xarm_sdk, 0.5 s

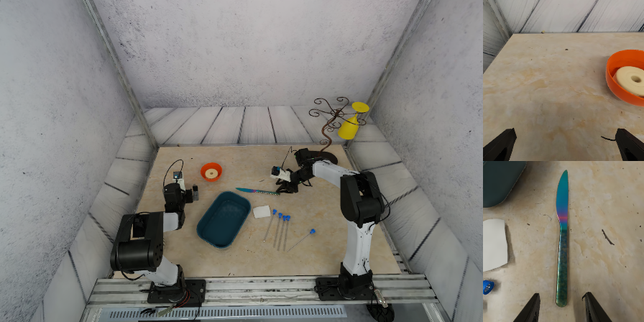R 412 -110 57, 8 63 -77, 99 -14 -1, 44. L 402 337 85, 89 9 -45, 8 -100 -4, 95. Camera -123 70 871, 65 0 -76, -1 -100 -1
right.set_servo_cartesian([411.7, -110.4, 57.5, -179.2, -39.4, 81.3])
right.set_gripper_position(390)
left.set_servo_cartesian([402.0, 337.1, 84.8, -175.2, -63.5, 0.3])
left.set_gripper_position(846)

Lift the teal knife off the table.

right.set_servo_cartesian([411.4, -82.1, 17.8, -178.4, -38.5, 79.8])
right.set_gripper_position(393)
